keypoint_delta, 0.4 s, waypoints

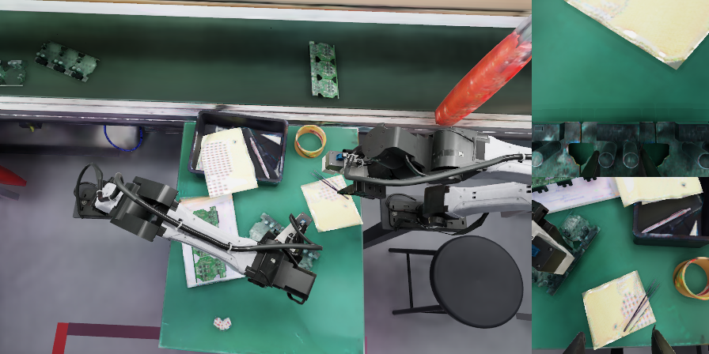R 170 760 221, -56 83 4, 7 0 100, 47. L 55 926 109, 29 86 43, 79 4 -61, 26. Camera 962, 0 96 29, 100 0 0

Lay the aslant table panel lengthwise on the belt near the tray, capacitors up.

R500500500500500495500500504 L489425514496494514512496499
